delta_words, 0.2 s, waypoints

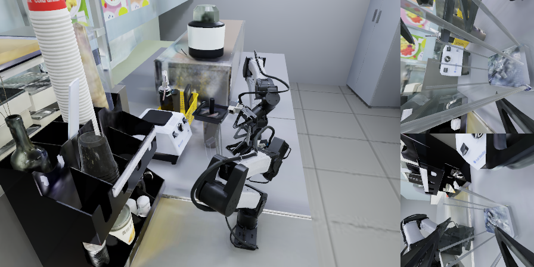R 145 600 961, -77 43 -47, 16 84 51, 92. L 126 645 848, -58 31 75, 43 90 -4, 91. Camera 777, 0 54 84, 100 0 0

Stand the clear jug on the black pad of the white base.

R up 56 near 12 tipnear 8 ccw 2 tipright 1 L right 6 up 39 away 11 tipaway 3 cw 3 tipright 3 open 1
